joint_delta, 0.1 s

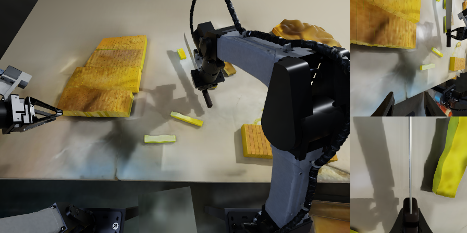R joints 19 127 101 -55 2 4, 445 -108 41, 17 2 -98, 25 -97 2, 16. L joints 38 87 71 -78 42 32, 260 311 177, 38 -56 -74, 1 -79 61, 42. Camera 64 -7 557, 45 1 -89, 0 -100 -1

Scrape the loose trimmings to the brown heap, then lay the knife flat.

R541502514474604511484 L500500500500500500501
